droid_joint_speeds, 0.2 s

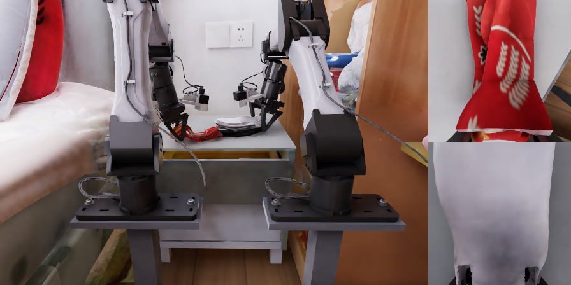R joints 2 142 123 -77 -15 -111, 453 -97 22, -11 27 -96, 93 38 0, 55. L joints 3 108 71 -48 12 69, 349 150 28, 7 -20 -98, -92 -40 1, 55. Camera -416 13 285, 94 4 -35, 4 -100 -2

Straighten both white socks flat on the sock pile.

[0.00, 0.00, 0.00, 0.00, 0.00, 0.00, 0.53, 0.01, 0.00, 0.00, -0.01, -0.02, 0.01, 0.85]
